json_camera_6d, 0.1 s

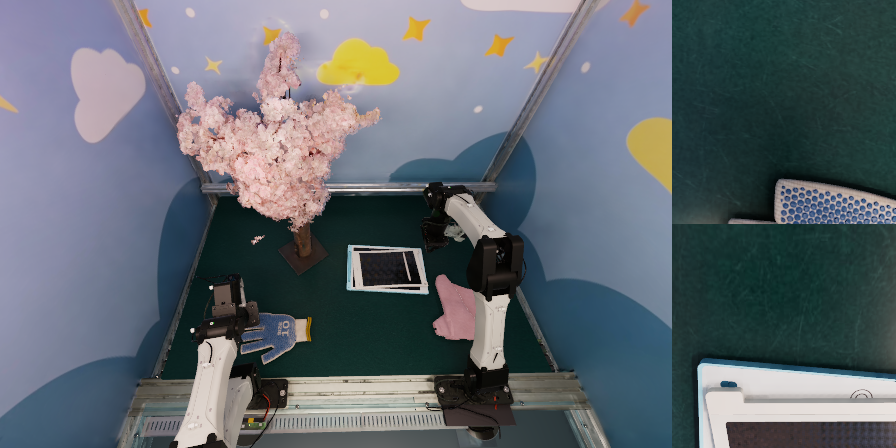R 320 75 970, -1 64 77, 1 77 -64, 36. L -271 262 829, -12 15 98, 98 -16 15, 16. Camera 892, 1 -63 -78
{"right": {"position": [0.320, 0.075, 0.970], "rotation": [1.000, -0.004, 0.016, 0.014, 0.769, -0.639], "gripper": 0.036}, "left": {"position": [-0.271, 0.262, 0.829], "rotation": [-0.183, -0.975, 0.128, 0.975, -0.163, 0.150], "gripper": 0.016}}

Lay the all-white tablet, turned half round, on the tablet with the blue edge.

{"done": true}
